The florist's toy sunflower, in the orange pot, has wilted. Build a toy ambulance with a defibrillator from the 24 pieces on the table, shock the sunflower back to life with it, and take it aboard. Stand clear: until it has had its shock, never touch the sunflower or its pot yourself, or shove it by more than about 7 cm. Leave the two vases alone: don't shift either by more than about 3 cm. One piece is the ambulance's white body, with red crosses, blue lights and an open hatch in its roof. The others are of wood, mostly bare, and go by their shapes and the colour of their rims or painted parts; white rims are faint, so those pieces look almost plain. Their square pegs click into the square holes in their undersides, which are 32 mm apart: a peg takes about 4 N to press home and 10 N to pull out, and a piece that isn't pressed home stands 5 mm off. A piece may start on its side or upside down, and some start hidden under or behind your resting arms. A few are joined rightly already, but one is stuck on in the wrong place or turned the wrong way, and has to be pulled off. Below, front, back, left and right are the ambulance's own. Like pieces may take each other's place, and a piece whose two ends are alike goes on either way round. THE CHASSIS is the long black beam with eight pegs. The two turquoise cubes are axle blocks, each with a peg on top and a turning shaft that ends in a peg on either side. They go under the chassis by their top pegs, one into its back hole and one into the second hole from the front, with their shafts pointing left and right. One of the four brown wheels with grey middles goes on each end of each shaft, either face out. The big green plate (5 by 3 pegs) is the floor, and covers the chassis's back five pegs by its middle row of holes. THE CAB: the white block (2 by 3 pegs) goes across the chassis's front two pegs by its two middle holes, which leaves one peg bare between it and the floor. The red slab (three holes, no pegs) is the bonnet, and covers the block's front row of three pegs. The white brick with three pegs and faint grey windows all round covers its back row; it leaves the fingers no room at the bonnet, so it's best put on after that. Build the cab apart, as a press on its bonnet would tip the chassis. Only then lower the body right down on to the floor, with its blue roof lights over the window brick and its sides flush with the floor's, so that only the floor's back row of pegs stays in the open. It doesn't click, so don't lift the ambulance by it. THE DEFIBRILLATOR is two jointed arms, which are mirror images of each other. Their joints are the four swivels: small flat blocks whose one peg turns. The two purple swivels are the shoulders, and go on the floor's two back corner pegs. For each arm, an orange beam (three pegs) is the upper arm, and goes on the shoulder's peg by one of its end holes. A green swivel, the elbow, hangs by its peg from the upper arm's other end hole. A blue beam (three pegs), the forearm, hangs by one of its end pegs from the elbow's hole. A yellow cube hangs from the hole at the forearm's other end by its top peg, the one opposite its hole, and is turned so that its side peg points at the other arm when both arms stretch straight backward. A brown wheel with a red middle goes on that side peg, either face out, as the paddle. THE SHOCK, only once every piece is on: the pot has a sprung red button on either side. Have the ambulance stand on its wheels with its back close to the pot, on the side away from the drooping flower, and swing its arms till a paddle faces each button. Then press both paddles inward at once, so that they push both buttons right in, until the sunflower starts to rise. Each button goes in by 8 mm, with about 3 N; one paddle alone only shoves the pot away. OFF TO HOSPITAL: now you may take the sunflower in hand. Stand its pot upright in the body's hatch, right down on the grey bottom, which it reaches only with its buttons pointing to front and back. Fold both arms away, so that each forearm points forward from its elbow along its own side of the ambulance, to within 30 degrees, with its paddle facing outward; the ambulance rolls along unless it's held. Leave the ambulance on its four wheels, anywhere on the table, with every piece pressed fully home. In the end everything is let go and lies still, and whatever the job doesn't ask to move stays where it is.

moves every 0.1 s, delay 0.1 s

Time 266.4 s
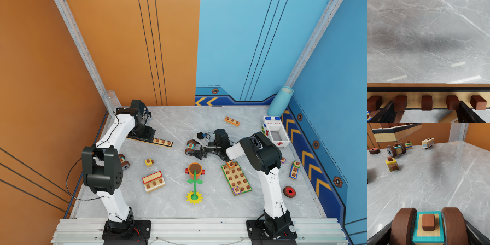C550 R506710384406528518519501598076 L450687382506597523596500473077

R500500500500500500490
hold
hold
R502500502
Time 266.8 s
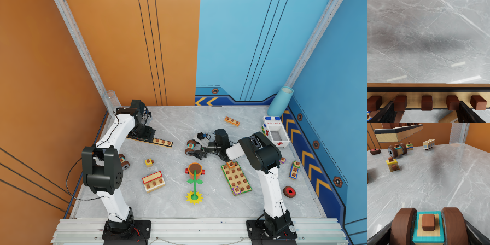C550 R506710384405526518518501598076 L450687382506597523596500473077

R502500502500501500514
R502500501500500500508
R501500501500500500507
hold
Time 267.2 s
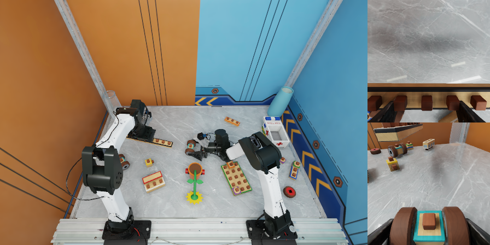C550 R507710384405527517518501598085 L450687382506597523596500473077

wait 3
R508497500
R515495498
R515495498
R515490498
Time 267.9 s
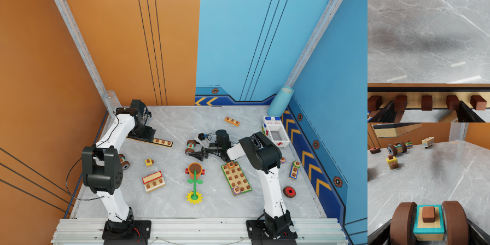C550 R509712383406528518520503598084 L450687382506597523596500473077

R511483497504498502500
R510480496504498502500
R510480497504498502500
R508481498504498502500
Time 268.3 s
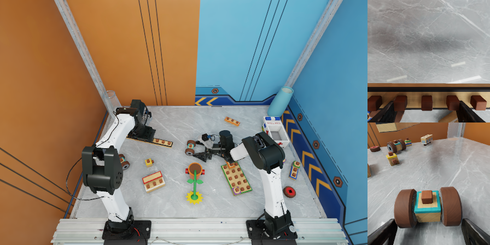C550 R514712383406529519521505598084 L450687382506597523596500473077

R508482498504497502500
R508483497504497502500
R508483497504497501500
R506483497504498501500
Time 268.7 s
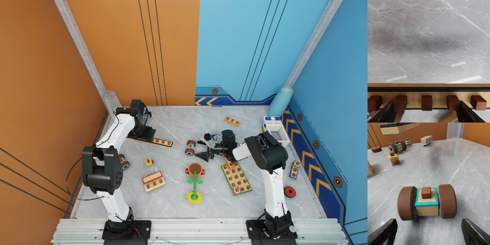C550 R516712382406529518520504598084 L450687382506597523596500473077

R502484497504498502500
R500485498504498502500
R500486499504498502500
R500485499504498502500
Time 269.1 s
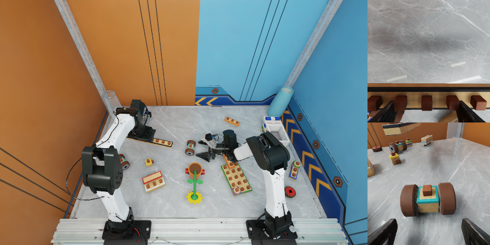C550 R517711382406529518520504598084 L450687382506597523596500473077

R500485499504498502500
R500486499504498502500
R500485500504498502500
R499485500504498502500
R499485500504498502500
R500485500504498502500
R500485500504498502500
R499485500504498502500
R500485500504498502500
R500485500504498502500
R500485500504498502500
R500486500504498502500
R500486500504498502500
R499487500504498502500
R499489500503499501500
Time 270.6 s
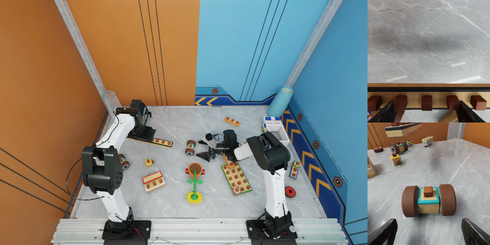C550 R517710382406528518520504598084 L450687382506597523596500473077

R499489500503499501500
R500489500503499501500
R500489500503499501500
R500490500503499501500
R500491500503499501500
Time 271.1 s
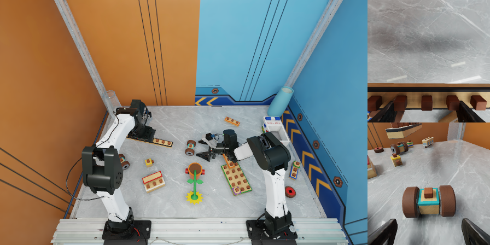C550 R517710382406528518519503598084 L450687382506597523596500473077

R500491500503499501500
R500491500503499501500
R500491500 L512501502500499500490
R500491500 L525501504
R500492500 L537501506500497500490
R500494500 L545501507500497501490
R500497500 L544500507500495501490
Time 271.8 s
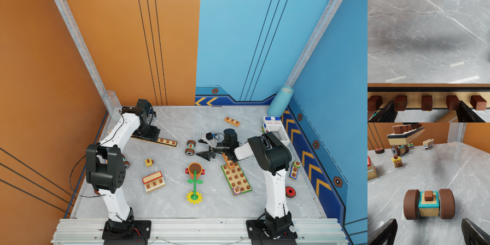C550 R517708382405527518519501598084 L460687384508597523596499472077

L541501507500493502490
L539501506500492502490
L535501505499492502490
L525501503499493502490
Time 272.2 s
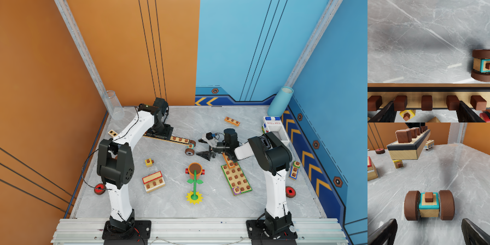C550 R517707382405527518518501598084 L474688386508597523597499474077

L517506502499494502490
L512510501499495503490
L511512501499496503490
L510511502500496503490
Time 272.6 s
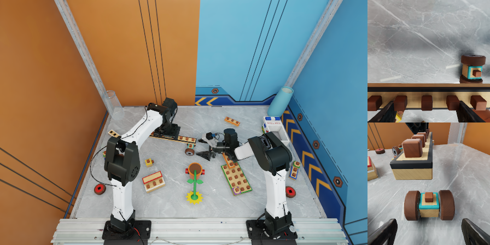C550 R517707382405527518518501598084 L481690387506597522598499478077

L511508502501497502490
L508504503502498502490
L504504505503498501490
L501506505503498501490
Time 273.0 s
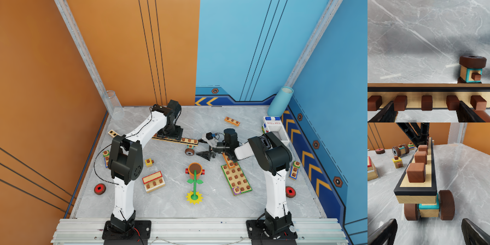C550 R517707382405527518518501598084 L484692386506598521598499479077

L500508504502498502490
L499512502
L498514499
L498514498
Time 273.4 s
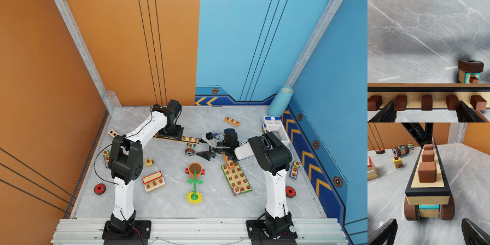C550 R517707382405527518518501598084 L484692388506597523598498480077

L498512497
L498509498
L498508498
L498509497
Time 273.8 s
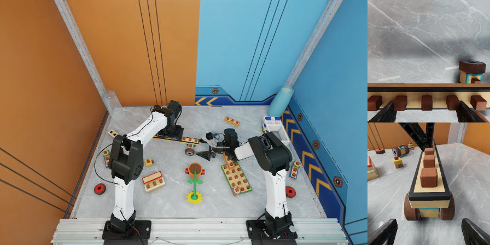C550 R517707382405527518518501598084 L484693388506597523598499480077

L498509497
L498509497
L498509497
L498509497
L498507497
L499504499
hold
